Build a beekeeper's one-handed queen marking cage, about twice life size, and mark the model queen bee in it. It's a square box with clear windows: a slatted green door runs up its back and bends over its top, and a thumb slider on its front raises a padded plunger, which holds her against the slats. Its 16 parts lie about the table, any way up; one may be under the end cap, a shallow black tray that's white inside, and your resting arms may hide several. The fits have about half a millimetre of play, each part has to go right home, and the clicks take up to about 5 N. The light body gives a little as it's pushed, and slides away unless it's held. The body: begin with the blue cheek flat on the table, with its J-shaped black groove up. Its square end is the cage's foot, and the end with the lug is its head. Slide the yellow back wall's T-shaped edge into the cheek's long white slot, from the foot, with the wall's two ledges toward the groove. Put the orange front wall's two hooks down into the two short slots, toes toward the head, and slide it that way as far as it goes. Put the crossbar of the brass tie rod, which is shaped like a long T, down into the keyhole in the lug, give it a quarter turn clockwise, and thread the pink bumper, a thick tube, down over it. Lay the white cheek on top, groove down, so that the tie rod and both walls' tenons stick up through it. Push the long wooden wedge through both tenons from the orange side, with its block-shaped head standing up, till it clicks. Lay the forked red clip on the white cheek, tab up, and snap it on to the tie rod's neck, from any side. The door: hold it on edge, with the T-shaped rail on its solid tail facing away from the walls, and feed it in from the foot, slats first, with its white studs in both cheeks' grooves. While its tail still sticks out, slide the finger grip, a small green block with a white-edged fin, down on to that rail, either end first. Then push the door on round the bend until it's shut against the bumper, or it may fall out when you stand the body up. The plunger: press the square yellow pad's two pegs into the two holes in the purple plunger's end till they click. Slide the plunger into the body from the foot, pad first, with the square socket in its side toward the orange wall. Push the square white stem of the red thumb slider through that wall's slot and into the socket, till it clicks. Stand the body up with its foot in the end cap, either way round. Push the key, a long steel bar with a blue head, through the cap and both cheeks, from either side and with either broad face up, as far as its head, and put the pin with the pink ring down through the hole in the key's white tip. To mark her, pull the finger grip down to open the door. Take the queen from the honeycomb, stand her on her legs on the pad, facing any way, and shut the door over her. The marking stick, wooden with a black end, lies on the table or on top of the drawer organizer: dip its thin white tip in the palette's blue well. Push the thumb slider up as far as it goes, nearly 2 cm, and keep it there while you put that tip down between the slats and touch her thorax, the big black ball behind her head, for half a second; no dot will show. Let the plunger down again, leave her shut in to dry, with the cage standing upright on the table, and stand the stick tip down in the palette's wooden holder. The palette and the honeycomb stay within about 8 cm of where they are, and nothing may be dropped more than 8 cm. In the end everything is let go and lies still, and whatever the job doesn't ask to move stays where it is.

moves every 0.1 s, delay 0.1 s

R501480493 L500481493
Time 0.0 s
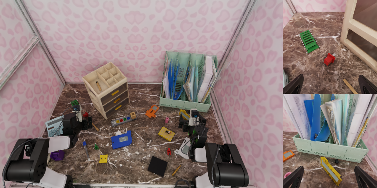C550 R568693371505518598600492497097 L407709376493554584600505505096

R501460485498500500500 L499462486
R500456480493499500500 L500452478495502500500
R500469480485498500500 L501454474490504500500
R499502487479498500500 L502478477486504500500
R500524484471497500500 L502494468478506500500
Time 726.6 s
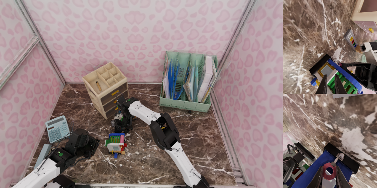C550 R461713347450575456579560514026 L440703334530577557535436568015

R503514498
R503514497498500497490
R502512498
R502511498
R502508499
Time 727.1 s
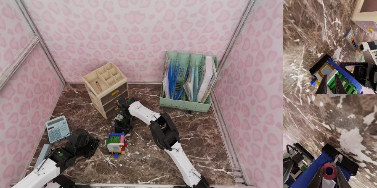C550 R462715347451575455579560513026 L440703334530577557535436568015

R502506500
R502506500
R502506500
R502506500
R502506500
R502506500
R502501500500501499490
R502496501500501500490
R502491500
R501486500500501501490
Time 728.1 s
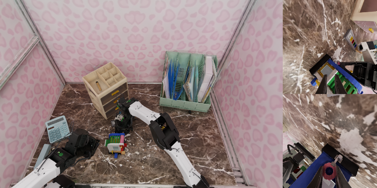C550 R462715347450574454578561512026 L440703334530577557535436568015

R501486499
R501487499
R501487499
R501487499
R501487499
R500487498
R500487498
R500487499
R499487501
R498487501
R497488502502501502490
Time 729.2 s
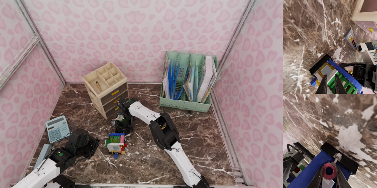C550 R462715346451574453579560511026 L440703334530577557535436568015

R498490502
R498495502
hold
R499503501
R499503501
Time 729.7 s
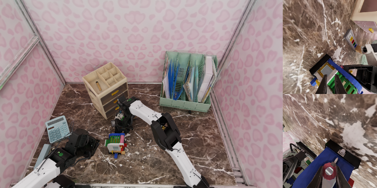C550 R462711346449574455579561511026 L440703334530577557535436568015

R499503501
R499503500
R499503500
R500502500
R500503500
R500502499
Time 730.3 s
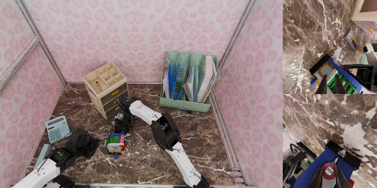C550 R462711347449574456578561511026 L440703334530577557535436568015

R500502499
R500502500
R501502500
R502505500500499499490
R503508501500499497490
R503508501500499497490
R503509501500499497490
R502510502
R502511502
R502511502
R501510502
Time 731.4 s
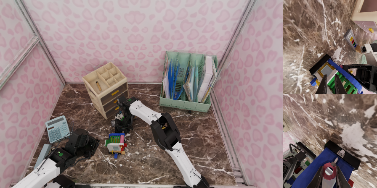C550 R462712346450574455579560511026 L440703334530577557535436568015

R501510502
R501509502
R501509502
R501509502
R501507502
R501503502
hold
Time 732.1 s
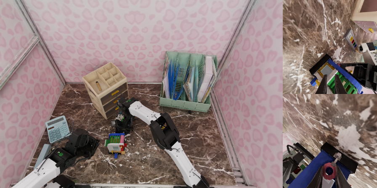C550 R463715346451575454580559511026 L440703334530577557535436568015

R499498501
hold
hold
hold
hold
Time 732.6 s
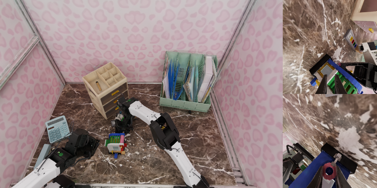C550 R462714347451575455580559512026 L440703334530577557535436568015

hold
R501501499
R501502499
R501502498
R500503498
R501504498
R501505498
R501506498
R501505498
R501504499
R501504499
R501504498
R501504498
R501504498
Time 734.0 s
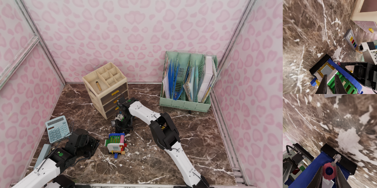C550 R462715347451575455579559512026 L440703334530577557535436568015

R502504499
R502503500
R502503500
R502504500
R502503500
R502501499
R502498499501501499490
R502495499
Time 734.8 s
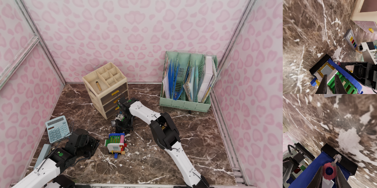C550 R462715347450574455579561511026 L440703334530577557535436568015

R502493499500501499490
R503491499
R503488498
R502490499499501500490
R502491500
R501493498
R500495497500500499490
R500497497
R501499498
R501501498
R501503498500500498490
R501505498
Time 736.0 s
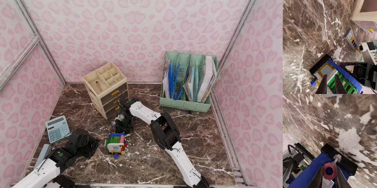C550 R462715347449574455578561512026 L440703334530577557535436568015

R501506498
R500506498
R500506498
R500505499
R500502500
hold
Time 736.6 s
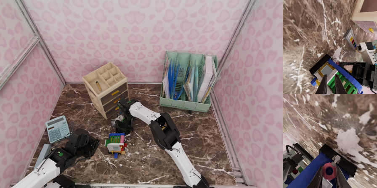C550 R462716347450574455579560512026 L440703334530577557535436568015

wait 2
R501503501
R501504502
R501504502
R501504502
R501502502
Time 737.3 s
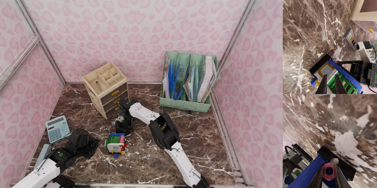C550 R462718347451574455579560512026 L440703334530577557535436568015

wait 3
R499499499
R498498497500499501490
R498498497500499501518
R499498499500500501518
R499498499500500501513
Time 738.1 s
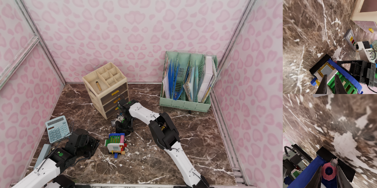C550 R462719347451575455579559512036 L440703334530577557535436568015

R498497498
R498497498
R497497498
R497497498
R497496498
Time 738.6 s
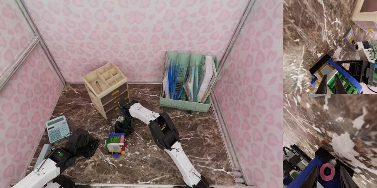C550 R463719347452575455580559512042 L440703334530577557535436568015

R497496498
R497495498
R497495499
R498495499
R499496499
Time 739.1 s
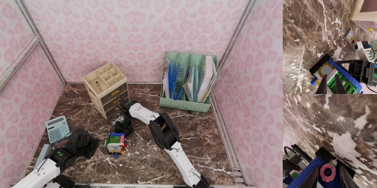C550 R462719346451574455579560511042 L440703334530577557535436568015

R499497500
R500497500
R500497500
R500497501
R500497501
R500497501
R499497501
R500497501
R500497501
R500497501
R500497501
R500497501
R500497501
R500498501
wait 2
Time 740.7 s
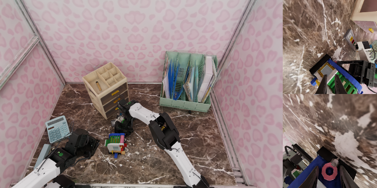C550 R462718346450574455579560512042 L440703334530577557535436568015

hold
R508489508 L501498500493497498535
R515479515 L502496501486495496535
R524472517 L504494501480492493518
R534473516 L503497498476491492500
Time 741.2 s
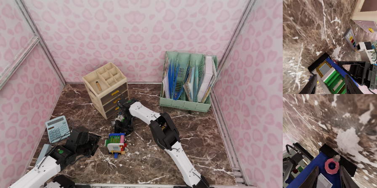C550 R463715348450574455579561513042 L441701336530579553533439572049

R542480506 L503500493475491492500
R541484499 L503500491477492493500
R536490493498498498500 L503501490479494494500
R523498494498498498500 L502502489478493493500
R514504496499499498500 L502500490475492492500
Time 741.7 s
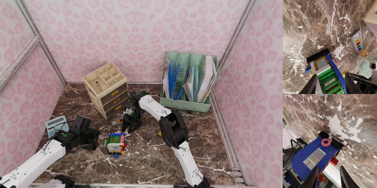C550 R476705351449574456578561512042 L443699337532588535522457588049

R508508497499499497500 L503498490473491492500
R507507498 L505497490472491492500
R505505501 L505497487471490491500
R505505501 L505498485470490491500
R505505500 L505503485476492493500
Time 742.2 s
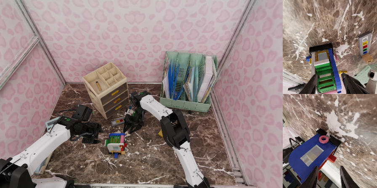C550 R477705350450574455578561512042 L444697339537592515510481598049

R504504500 L505507484482495495500
R503504500 L505509484487496497500
R502503500 L505509487490497498500
R501502500 L505512488491498498500
R501502499 L505514489491498498500
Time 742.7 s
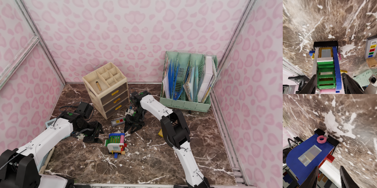C550 R478705350451575455579560513042 L446698338540591505504493600049

R500502499 L504513489492498499500
R500502500 L503510490493498499500
L502508490494498499500
L501508490494499499500
L501508490493499499500
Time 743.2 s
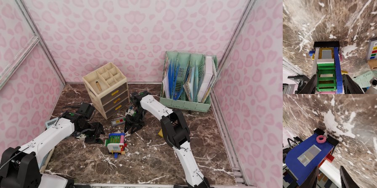C550 R479706350451575455579560512042 L447699338541591503503495600049

L501507490494499499500
L500506491494499500500
L500504493496499500500
L500502495497500500500
L500501496
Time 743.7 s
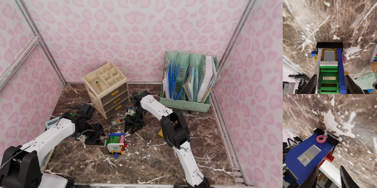C550 R479706350451575455579560512042 L447701336541591500502499600049

L499501497
L499500498
hold
hold
hold
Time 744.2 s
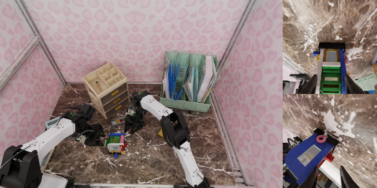C550 R479706350451575455579560512042 L447701335541591498502501600049

hold
hold
L501503501
L503507501
L504510502501501499500
L505511504
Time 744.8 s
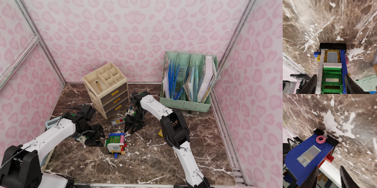C550 R479706350451575455579560512042 L447702334541591497503502600049

L505510506503500498500
L506509506503500498500
L506508506503500498500
L507508506503500499500
L507508506
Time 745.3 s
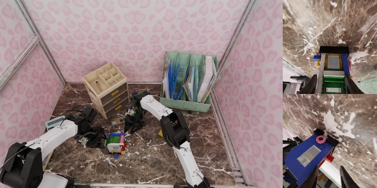C550 R479706350451575455579560512042 L448706334541591497504502600049

L507508505
L504506506
L502503506
L502501506
L501501505
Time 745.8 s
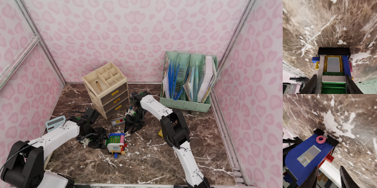C550 R479706350451575455579560512042 L450708334542591497505501600049

L501501505
L501501504
L501501504
L500501502
hold
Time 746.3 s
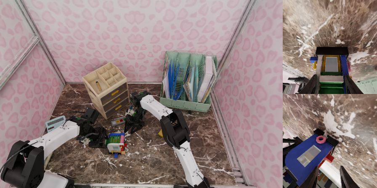C550 R479706350451575455579560512042 L450708335542591498504500600049

hold
L499500500500500500472
L499500500500500500472
L499500500500500500486
L499500500500500500488
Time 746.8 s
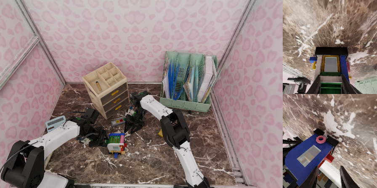C550 R479706350451575455579560512042 L450709335543590499504500600035

L500500500500500500488
L500500500500500500488
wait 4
L500506500
L500512500
L500517500
L500517501
L501512502
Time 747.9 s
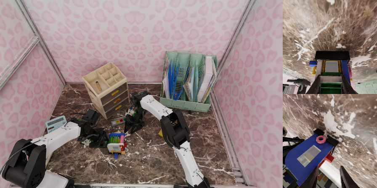C550 R479706350451575455579560512042 L450712335542591498504500600035

L501510502
L501509502
L500510502
L500509502
L500509502
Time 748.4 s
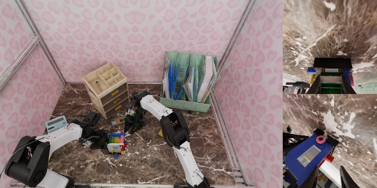C550 R479706350451575455579560512042 L450717335542591498504500600035

L501509502
L501506502
L501503502
L500500502
hold
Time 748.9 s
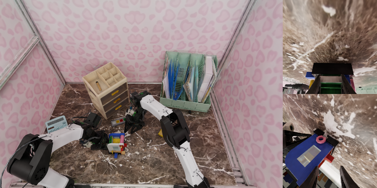C550 R479706350451575455579560512042 L450719335543590498504500600035

hold
hold
L500500501500500500520
L500500501500500500520
L500500501500500500515
hold
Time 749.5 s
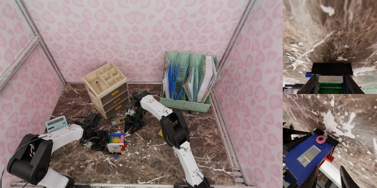C550 R479706350451575455579560512042 L450719335543590499504500600053

hold
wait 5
R513500501505495499488 L494487501
R527500503510490498488 L488474501
R540500504514486496493 L478466500
R547498504517483495500 L472462499
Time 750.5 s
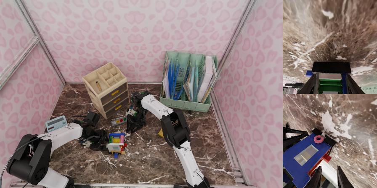C550 R482707351453576455579559517031 L448716336542591499503500600053

R547491504520481496500 L465469493
R545488504522480496500 L461476489498503500500
R534489502518484497500 L471484488497504499500
R535492503518484496500 L486488489498504499500
R538495506519483496500 L498491491499505498500
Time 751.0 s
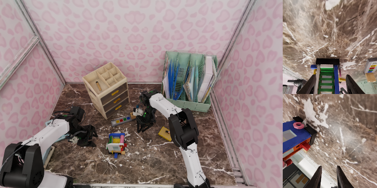C550 R497707352464585462576551541030 L434708338541591500500500600053

R545496507520482495500 L502492493500503498500
R547494509522481495500 L503492496501502498500
R546493510523480495500 L503492497
R545493510524479495500 L502492497
R545494511524479495500 L502493498
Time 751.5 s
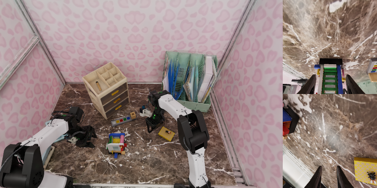C550 R513707352474593473568537563030 L434707336541591499503500600053

R546494512524480495500 L502496499
R546494513524480495500 L501498500
R544494513523480495500
R531495511518484495500
R527496510517485495500
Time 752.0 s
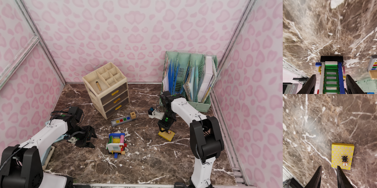C550 R529707354482598490554519582030 L434706335542591499504500600053

R524497509516486495500
R526497507515487496500
R521494508513491496500
R512498507510494497500
R504503504507496497500
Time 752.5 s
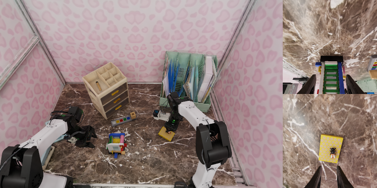C550 R537707356486599500542506590030 L435706335542591499504500600053

R502506502505497498500
R502506502505498498500
R502506502504498498500
R501508501504499498500
R501509501503499498500
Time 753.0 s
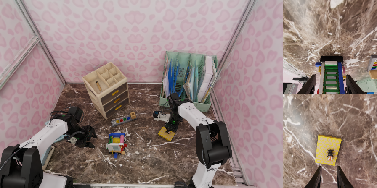C550 R538709357486599503540503592030 L435706335542591499504500600053

R502507500503499498500
R502504500502499498500
R502503500502499497500
R502503499502499497500
R503503499501500497500
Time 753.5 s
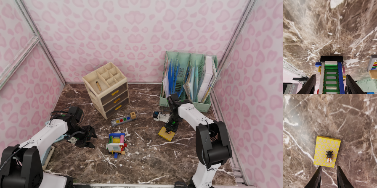C550 R538711358485599504540502592030 L435706335542591499504500600053

R503503499
R502502498
R501501498
hold
hold
